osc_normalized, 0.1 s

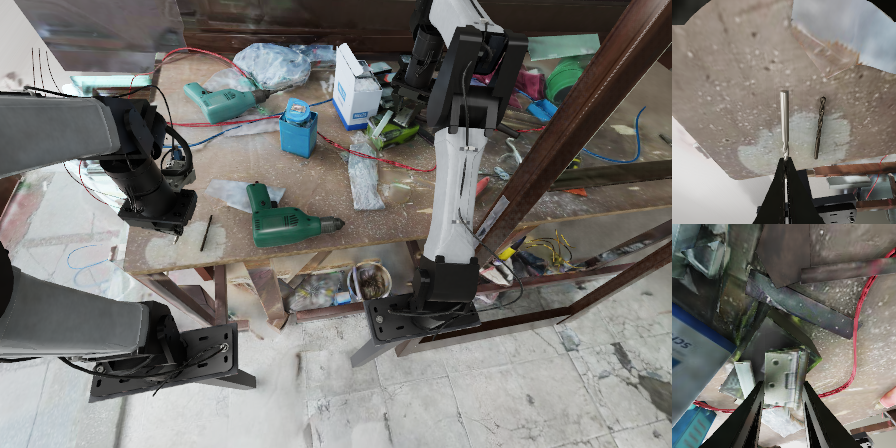R 462 -315 76, -3 0 -100, -61 -79 2, 39. L 219 211 36, 0 1 -100, -24 -97 -1, 4. Camera -95 15 525, 50 -18 -85, -19 -98 9

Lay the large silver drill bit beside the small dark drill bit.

[0.000, 0.000, 0.000, 0.000, 0.000, 0.000, 1.00, -0.003, 0.002, -0.015, 0.001, 0.006, 0.001, 1.00]
